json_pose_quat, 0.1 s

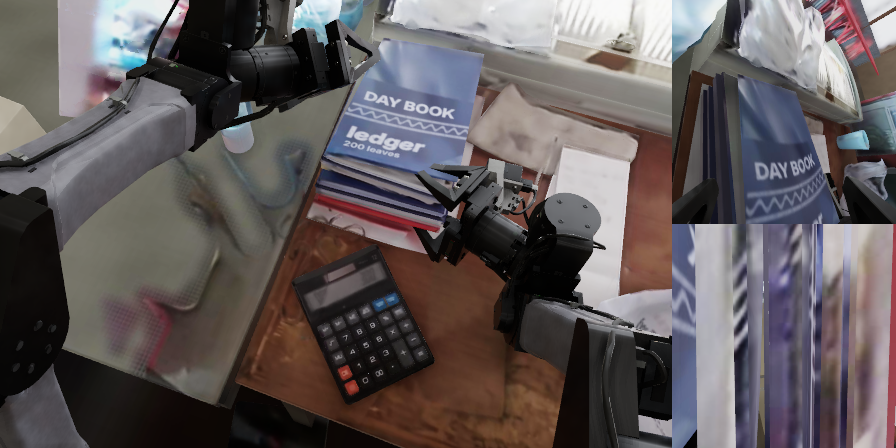R 462 -5 87, 34 93 -10, -20 -3 -98, 78. L 548 127 172, 71 -54 -45, -5 -68 73, 92. Camera 112 -23 697, 40 15 -90, 34 -94 0
{"right": {"position": [0.462, -0.005, 0.087], "rotation": [0.669, -0.715, 0.195, -0.058], "gripper": 0.078}, "left": {"position": [0.548, 0.127, 0.172], "rotation": [0.380, 0.842, 0.132, 0.359], "gripper": 0.092}}

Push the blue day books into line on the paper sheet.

{"right": {"position": [0.458, -0.006, 0.074], "rotation": [0.678, -0.709, 0.179, -0.074], "gripper": 0.067}, "left": {"position": [0.501, 0.140, 0.116], "rotation": [0.290, 0.889, 0.148, 0.321]}}
